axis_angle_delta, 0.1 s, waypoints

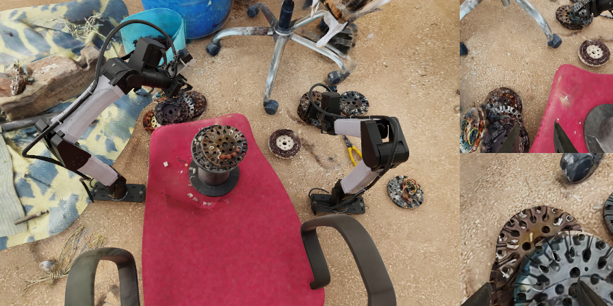R 407 -368 74, 77 -4 -64, -14 -98 -12, 75. L 296 153 324, 43 -58 -69, -81 -58 -1, 30. Camera -294 -22 1043, 43 2 -90, 5 -100 0

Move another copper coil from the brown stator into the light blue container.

right position: -0.7 -0.4 -0.5; rotation: -0.75 0.09 -0.66 2.4; gripper: 7.5
left position: -7.3 -3.8 3.4; rotation: -0.07 -0.13 -0.99 12.2; gripper: 3.1
